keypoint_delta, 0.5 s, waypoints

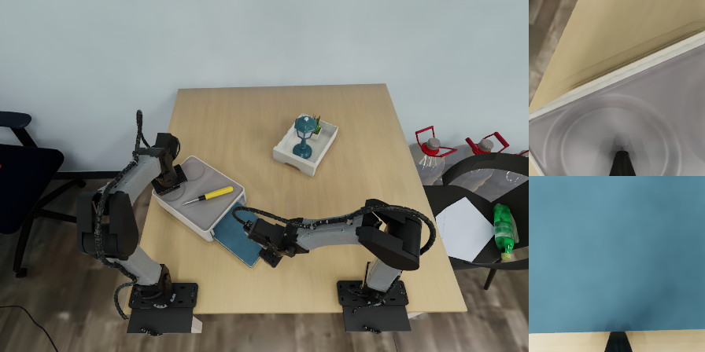R -10 916 326, -26 94 21, 59 -2 81, 0. L -333 836 523, -14 96 23, 86 1 51, 0. Camera 930, -2 83 56, 100 3 0

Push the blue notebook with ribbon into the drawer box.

R493496507487496502493496510 L501507499506502494506502494
